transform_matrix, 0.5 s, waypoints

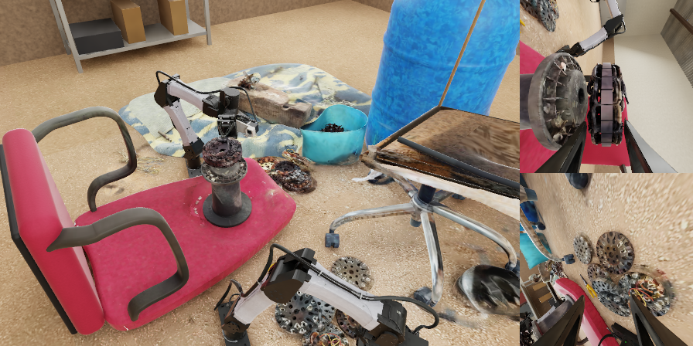R 344 -562 141, 29 57 -77, -35 -68 -64, 58. L 97 97 360, -34 -94 -6, -6 -4 100, 46. Camera -88 -1002 1112, 21 75 -63, 96 -27 0
right matrix: 0.891 -0.352 0.288 0.344 -0.455 -0.685 0.569 -0.562 -0.003 -0.638 -0.770 0.141; gripper: 0.058
left matrix: 0.940 -0.064 -0.336 0.097 -0.339 -0.041 -0.940 0.097 0.047 0.997 -0.061 0.360; gripper: 0.046

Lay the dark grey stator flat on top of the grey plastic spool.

right matrix: 0.891 -0.351 0.288 0.345 -0.454 -0.685 0.570 -0.562 -0.003 -0.638 -0.770 0.141; gripper: 0.057
left matrix: 0.925 -0.102 -0.367 0.084 -0.368 0.009 -0.930 0.109 0.098 0.995 -0.029 0.367; gripper: 0.006
